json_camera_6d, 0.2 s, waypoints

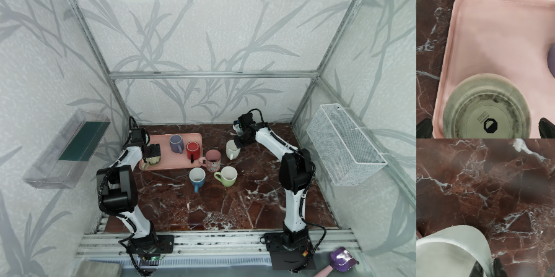R 176 32 981, -17 30 94, 94 -25 25, 8. L -333 79 964, -10 14 99, 98 -16 12, 95. Camera 889, 0 -64 -77
{"right": {"position": [0.176, 0.032, 0.981], "rotation": [-0.307, -0.921, 0.239, 0.937, -0.248, 0.248], "gripper": 0.008}, "left": {"position": [-0.333, 0.079, 0.964], "rotation": [-0.177, -0.977, 0.117, 0.979, -0.163, 0.122], "gripper": 0.095}}

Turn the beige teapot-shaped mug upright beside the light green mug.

{"right": {"position": [0.177, 0.050, 0.995], "rotation": [-0.298, -0.918, 0.262, 0.939, -0.232, 0.255], "gripper": 0.000}, "left": {"position": [-0.332, 0.095, 0.987], "rotation": [-0.182, -0.970, 0.162, 0.979, -0.164, 0.122], "gripper": 0.096}}
